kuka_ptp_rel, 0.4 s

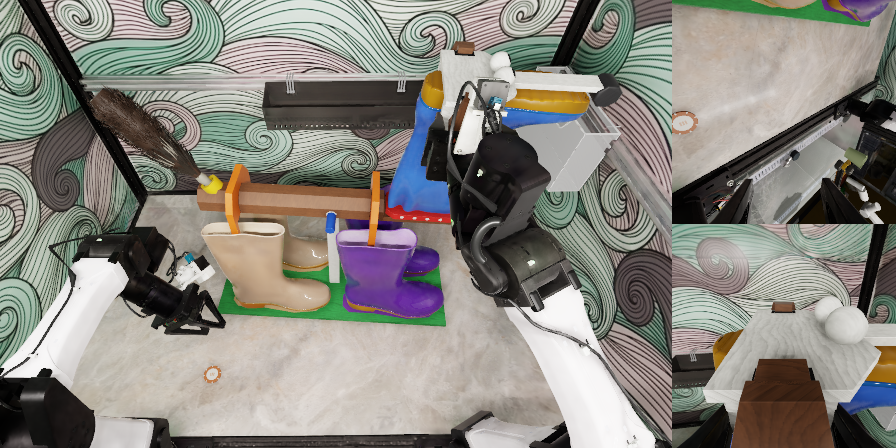R joints 27 72 102 -26 33 -2, 337 -234 558, 99 -11 6, -11 -99 -1, 67. L joints -2 80 72 -90 38 6, 195 193 201, -11 -62 -78, -5 -78 63, 49. Camera -127 -56 888, 64 1 -77, 0 -100 -1

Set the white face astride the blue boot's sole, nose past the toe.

R: PTP_REL {A1 -0.91, A2 -0.95, A3 -0.47, A4 -0.12, A5 -1.13, A6 0.97}
R: GRIP(26.2)
L: GRIP(49.8)
